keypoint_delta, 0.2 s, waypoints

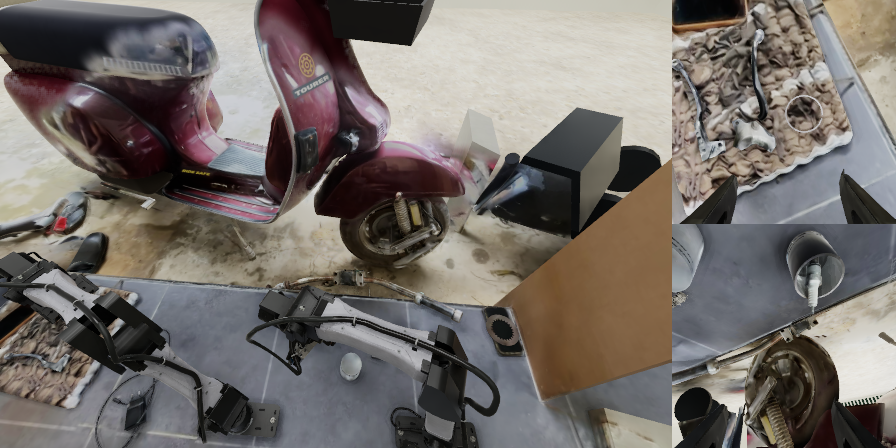R -18 686 311, 19 84 51, -82 -15 55, 70. L -715 712 361, -44 86 26, 50 0 86, 69. Camera 1146, 0 74 68, 100 -1 0

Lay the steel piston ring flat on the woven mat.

done
